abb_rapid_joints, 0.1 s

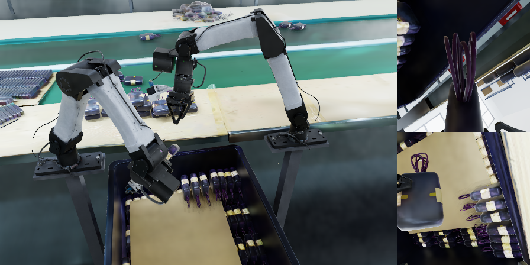R joints 74 116 99 -68 -23 5, 53 26 113, -35 19 -92, 86 -31 -40, 84. L joints -129 118 63 -60 -56 98, -56 95 35, 80 -33 -50, 59 60 53, 25. Camera -813 116 697, 79 -14 -60, -18 -98 0
T_ROB_R: MoveAbsJ [73.6,116.3,98.7,-67.5,-22.8,4.9], vmax, fine, tool0;
T_ROB_R: g_MoveTo 83.7;
T_ROB_L: MoveAbsJ [-129.3,118.3,62.9,-60.3,-55.8,97.5], vmax, fine, tool0;
T_ROB_L: g_MoveTo 24.9;

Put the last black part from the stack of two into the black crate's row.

T_ROB_R: MoveAbsJ [67.9,112.6,94.3,-66.4,-19.3,-7.0], vmax, fine, tool0;
T_ROB_R: g_MoveTo 84.3;
T_ROB_L: MoveAbsJ [-126.3,117.7,64.6,-59.2,-49.5,94.9], vmax, fine, tool0;
T_ROB_L: g_MoveTo 14.0;
